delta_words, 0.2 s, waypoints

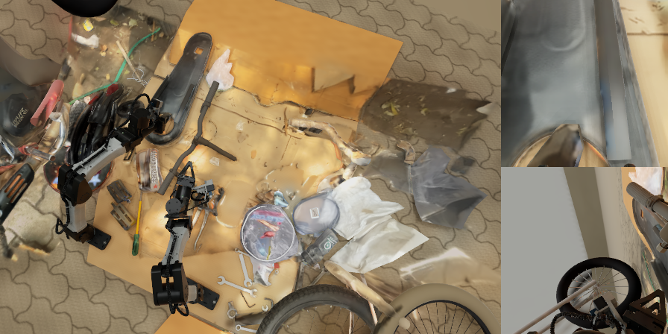R -241 1023 222, 17 -2 98, -21 98 6, 48. L -403 1138 480, 30 65 70, 91 1 -40, 43. Camera 1244, 0 98 21, 100 0 0

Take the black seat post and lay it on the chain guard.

R right 0 tipaway 0 open 1 L left 14 up 77 near 6 tipaway 5 tipright 3 open 1
